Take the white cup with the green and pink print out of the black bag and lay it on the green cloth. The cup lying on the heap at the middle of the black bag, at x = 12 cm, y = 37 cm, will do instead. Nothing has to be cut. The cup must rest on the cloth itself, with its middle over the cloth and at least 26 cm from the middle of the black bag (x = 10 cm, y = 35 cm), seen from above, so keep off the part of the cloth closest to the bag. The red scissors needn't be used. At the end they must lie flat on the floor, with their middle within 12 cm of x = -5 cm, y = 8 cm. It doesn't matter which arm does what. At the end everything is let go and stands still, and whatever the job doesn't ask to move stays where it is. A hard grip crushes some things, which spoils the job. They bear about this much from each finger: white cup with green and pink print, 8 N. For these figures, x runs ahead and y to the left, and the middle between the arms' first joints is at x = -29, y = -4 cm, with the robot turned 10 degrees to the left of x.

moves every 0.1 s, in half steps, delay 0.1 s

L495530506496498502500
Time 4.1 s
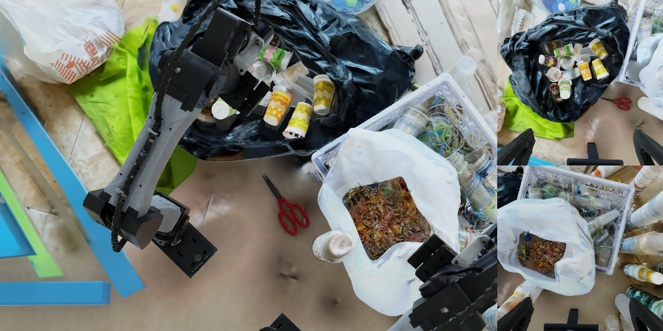C576 R584760274530589535574502432093 L494761357530589533575500434093

L491558514493494505500
L491562514493494505500
L489560519497492503492
L488556527500490503492
L484568528497488503495
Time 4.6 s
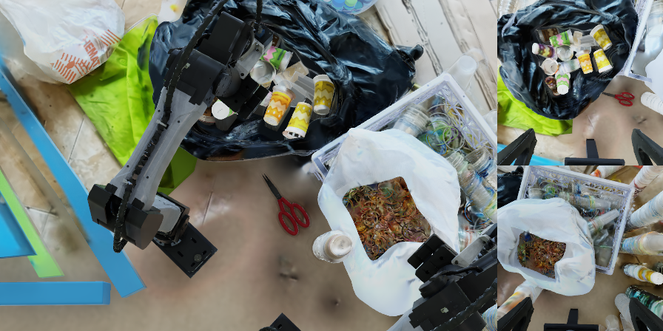C576 R584760274530589535574502432093 L493773357525593527576498435089

L488548524502490501500
L488552527502490501495
L490560528500490503495
L486574530496488505500
L489558525497490503500
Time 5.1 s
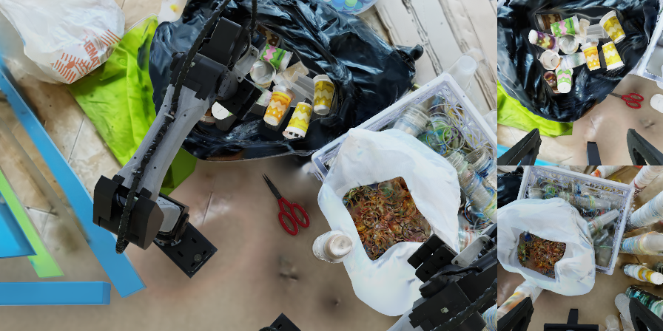C576 R584760274530589535574502432093 L490787360521595524579498439082

L490560528497488503495
L488564529497488503495
L483580530493486505500
L487566525493488505500
L487564525496490505487
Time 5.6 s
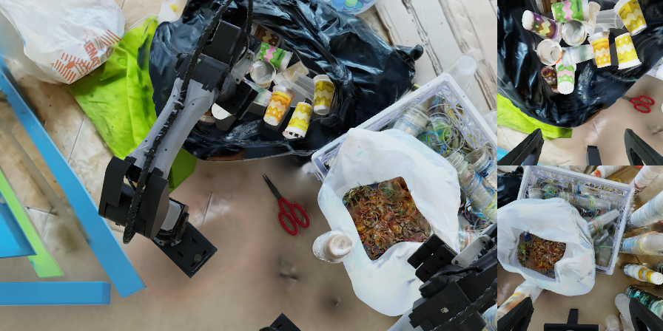C576 R584760274530589535574502432093 L488802363516597520583497444077

L488564527496490505487
L482580527495488506493
L485566521495488506500
L486566522495488506500
L487560525496488505500
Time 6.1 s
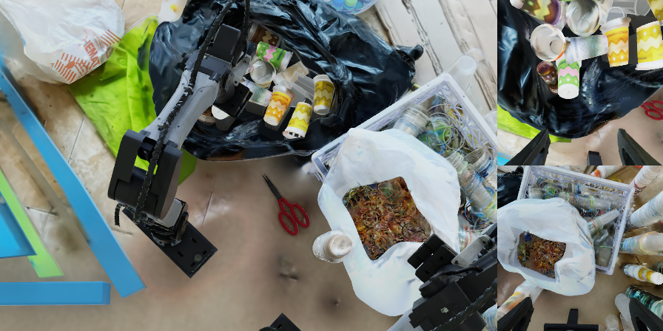C576 R584760274530589535574502432093 L486816366512598515585498447065

L485564524496488505500
L483560517495490506500
L487542513496492505500
L488532514499492504500
L488530511497492503500
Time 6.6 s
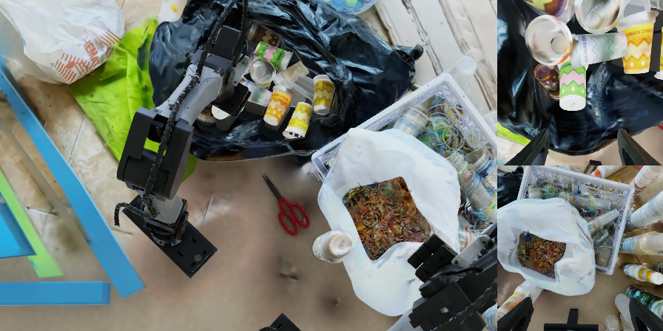C576 R584760274530589535574502432093 L485826370509599513587498451065

L488530505496492505500
L487530503495492503500
L487526500495494503500
L487526500495494503500
L487524500495494503500
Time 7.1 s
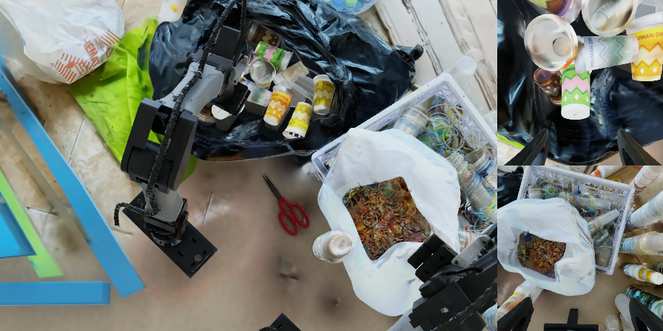C576 R584760274530589535574502432093 L484830371508599512588499453065

L487524500495494503500
L487518497495494503500
L488514495496494505500
L490510494496496505500
L490508494496496505500
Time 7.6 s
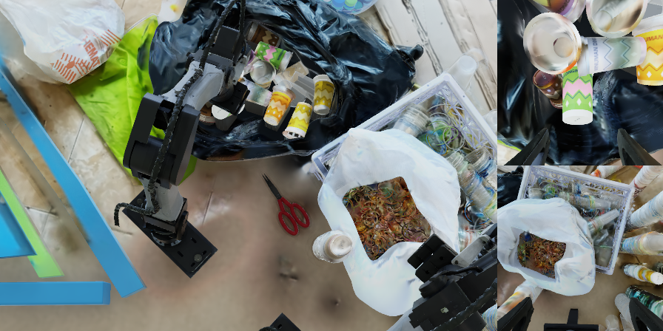C576 R584760274530589535574502432093 L484833372507599512589499453065

L491508492495496503500
L491508492495496503500
L492508491495496503500
L494506492
L494504492
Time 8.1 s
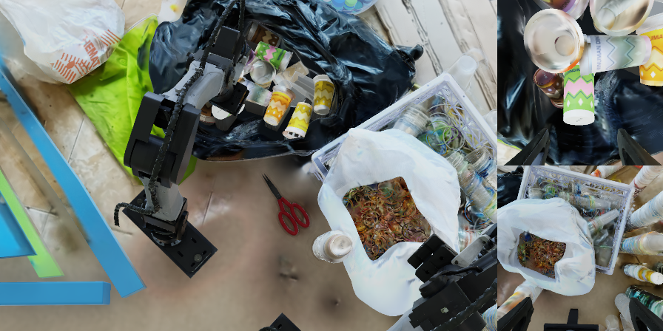C576 R584760274530589535574502432093 L483833372506599512589500455065

L495502493
L495502496
L498500499
hold
hold
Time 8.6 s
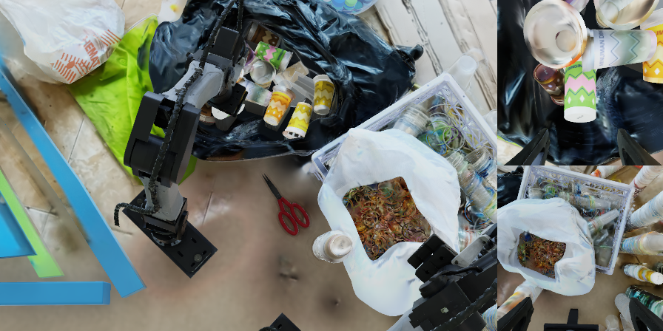C576 R584760274530589535574502432093 L482834371505599510590500456065

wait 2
L500520506
L499540510
L500558513
L500560516
L503546521507502498500
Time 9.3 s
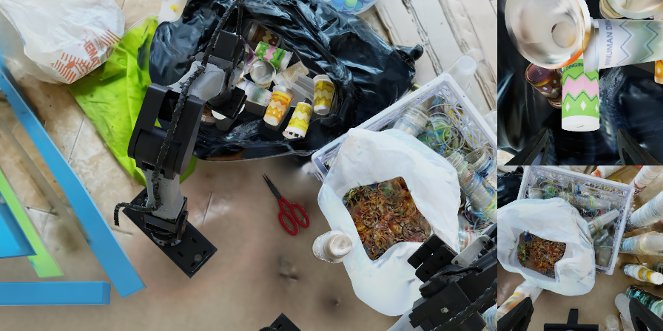C576 R584760274530589535574502432093 L481841370504600507590499456065

L506536524509502495500
L506528524509502495500
L507524519508502496500
L507520516507502498500
L507516514505504497500
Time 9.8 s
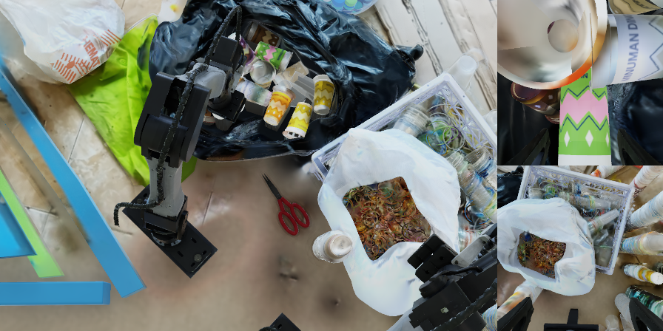C576 R584760274530589535574502432093 L481848372504600508590500457065

L507514511505504497500
L508516509
L506518508
L506516508
L506510508
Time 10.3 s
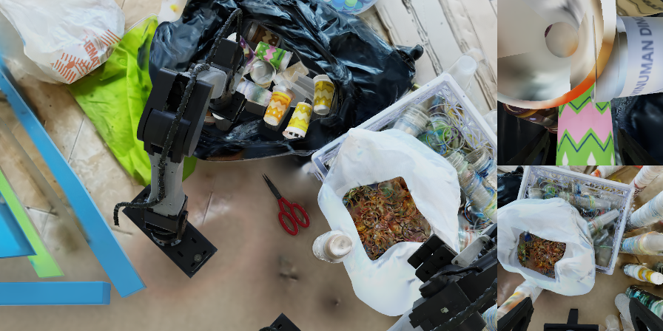C576 R584760274530589535574502432093 L482851373505599509590500457065

L505504507
L505500507
L505500504
L505500504501502498481
L505500504501502498481
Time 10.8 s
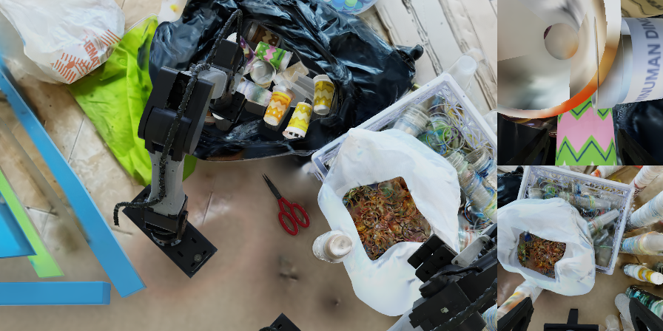C576 R584760274530589535574502432093 L482852373505599510590500456061

L505500504501502498489
L505500504
L503500503
hold
hold
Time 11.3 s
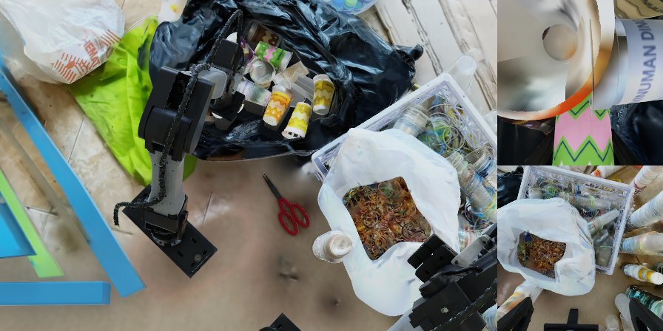C576 R584760274530589535574502432093 L482852374505599510590500456047

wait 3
L498490493
L495480488
L489466475
L486450467
L481432463
L478424458
L475414453501498498500
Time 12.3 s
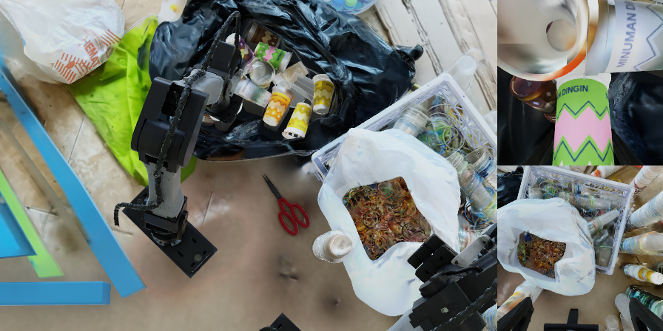C576 R584760274530589535574502432093 L481846370506599511589500455047

L474408450501496498500
L476398454505494497500
L479394459507490495500
L482400462508488494500
L484406466508486494500
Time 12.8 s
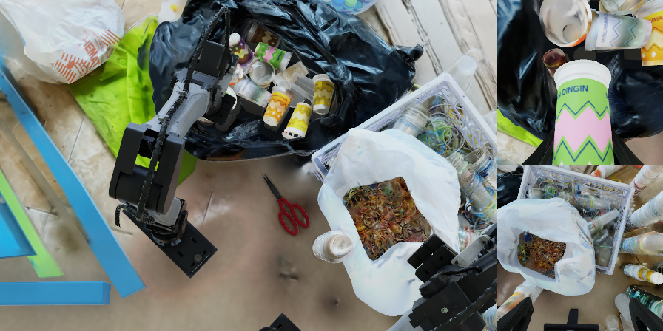C576 R584760274530589535574502432093 L477827365508598519590501457047

L489436475504490495500
L493460486501492496500
L495478496500494497500
L496484499500494497500
L497482503503494497500
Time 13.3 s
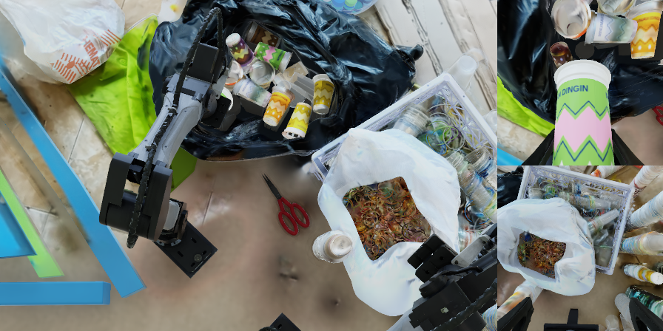C576 R584760274530589535574502432093 L476819361508598521591501459047

L499482504503494497500
L500482506504496498500
L502484507
L500490503
hold
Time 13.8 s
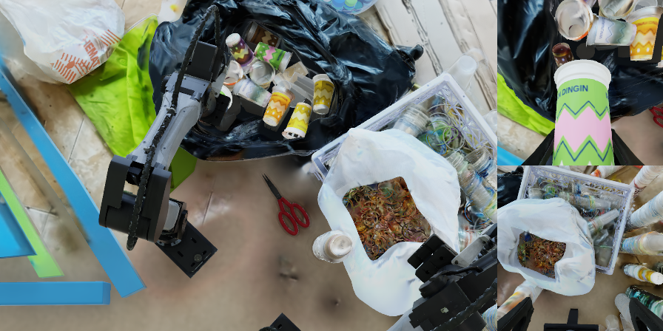C576 R584760274530589535574502432093 L476817361509597522592500462047

hold
hold
hold
L479502506506494500500
L460502511511490499500
L435502516520484498500
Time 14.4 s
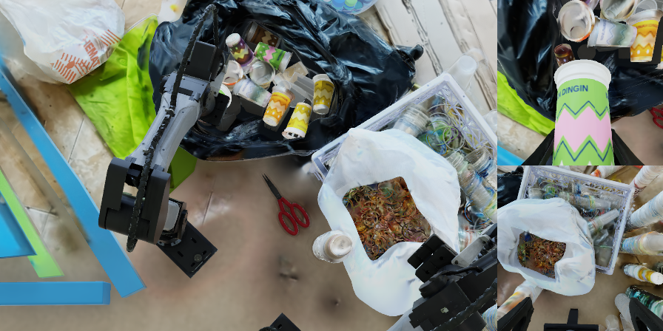C576 R584760274530589535574502432093 L474816362509597523593500464047

L422508515524482499500
L446510512518490500500
L448508519521492500500
L443508525525492498500
L439508522523490498500
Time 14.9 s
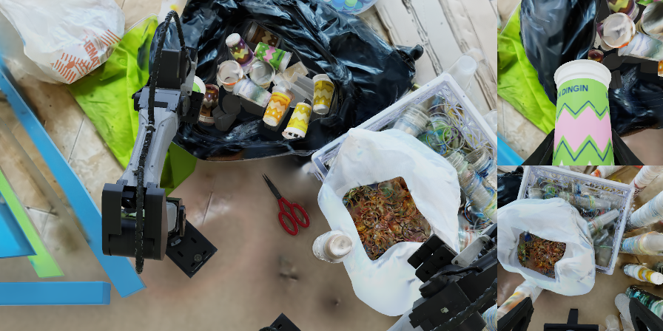C576 R584760274530589535574502432093 L461816364506593536598503478047

L434506526525488498500
L435502531530490499500
L438504527527490499500
L437502528530490499500
L433500533533490499500
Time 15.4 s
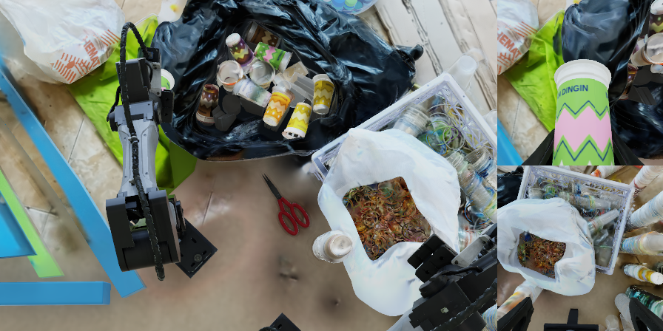C576 R584760274530589535574502432093 L445817367500587549600503493047

L439502530530490499500
L438506534531490500500
L437512538533490501500
L440518534528490500500
L442530535530490502500
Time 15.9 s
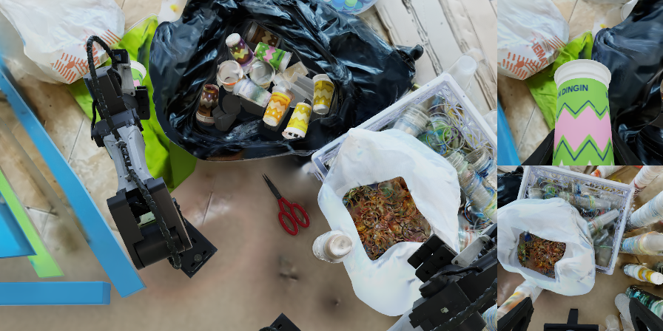C576 R584760274530589535574502432093 L431818371494578562600501508047

L443534541533490504500
L441540539533490504500
L451548540532490506500
L461550543533492507500
L470556542533494507500
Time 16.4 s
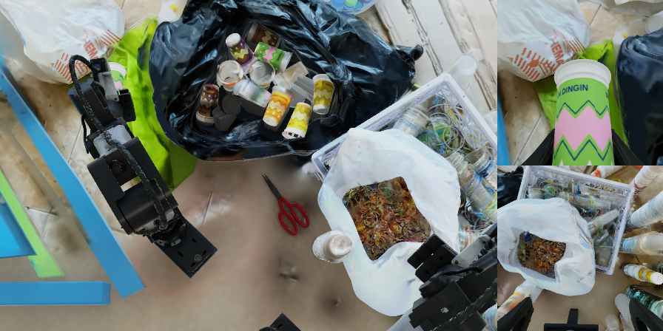C576 R584760274530589535574502432093 L420830374488572569598499518047

L475560539532494509500
L478554539531494510500
L483550538531496513500
L488548537530496514500
L489544532527496515500
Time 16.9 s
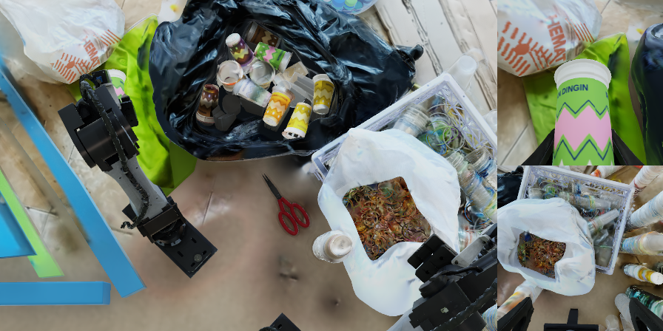C576 R584760274530589535574502432093 L417849377486567573597496523047

L487534531527496515500
L485502534524498515500
L487498528522498514500
L493502520517500511500
L501520508509500508500
